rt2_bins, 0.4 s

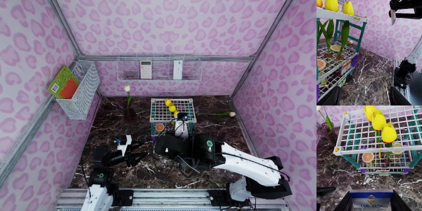R 192 1 356, 76 15 -63, 2 -98 -21, 49. L 176 139 247, 34 -94 -2, -90 -33 27, 63. Camera -81 59 886, 63 1 -77, 0 -100 -1

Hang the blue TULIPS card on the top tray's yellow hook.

0 144 130 113 107 122 124 134 128 128 128 128 128 128 80
